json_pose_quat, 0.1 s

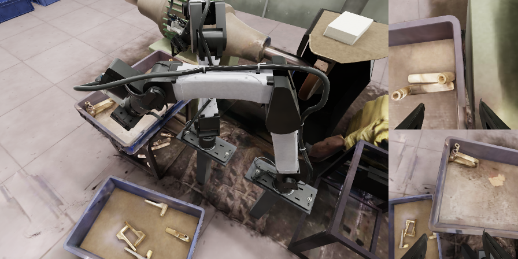R -159 344 570, 5 67 -74, 99 6 13, 65. L 281 484 497, -4 51 -86, 98 -13 -13, 65. Camera -385 -54 1031, 50 34 -80, 56 -83 0
{"right": {"position": [-0.159, 0.344, 0.570], "rotation": [0.219, -0.620, -0.696, -0.288], "gripper": 0.065}, "left": {"position": [0.281, 0.484, 0.497], "rotation": [0.215, -0.737, -0.622, -0.152], "gripper": 0.065}}

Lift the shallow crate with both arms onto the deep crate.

{"right": {"position": [-0.180, 0.400, 0.535], "rotation": [0.238, -0.642, -0.656, -0.318]}, "left": {"position": [0.281, 0.478, 0.504], "rotation": [0.250, -0.705, -0.633, -0.198], "gripper": 0.064}}
